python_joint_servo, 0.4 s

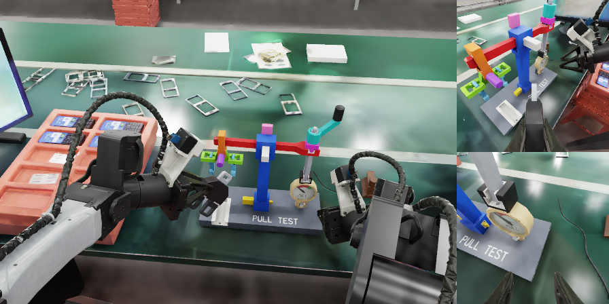R joints -17 74 21 13 -33 -22, 323 -204 85, 77 33 -54, 37 -93 -4, 44. L joints -9 50 31 -12 39 18, 258 55 203, 57 -71 -40, -77 -64 3, 18. Camera -262 -45 730, 76 8 -64, 10 -99 0
right.servo_j([-0.301, 1.300, 0.374, 0.228, -0.571, -0.383])
right.gripper.move(0.044)
left.servo_j([-0.153, 0.869, 0.536, -0.206, 0.674, 0.316])
left.gripper.move(0.018)

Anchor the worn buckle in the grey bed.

right.servo_j([-0.344, 1.486, 0.374, 0.655, -0.429, -0.241])
left.servo_j([-0.120, 0.941, 0.557, -0.260, 0.741, 0.125])
left.gripper.move(0.000)
